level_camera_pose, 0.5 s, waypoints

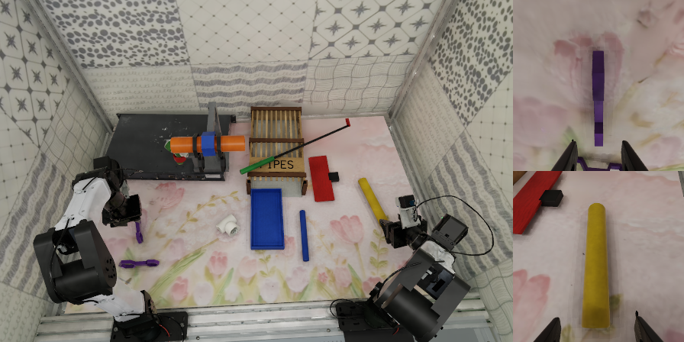R 396 867 407, -19 60 78, 97 0 24, 61. L -392 845 402, -3 100 6, 95 1 30, 36. Camera 928, -2 82 57, 100 2 0
R599717352481560578597500524061 L402711351497600506595501530036

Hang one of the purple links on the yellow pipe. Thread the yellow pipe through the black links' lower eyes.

R599717352481559578597500523060 L401713351497600508595500530030
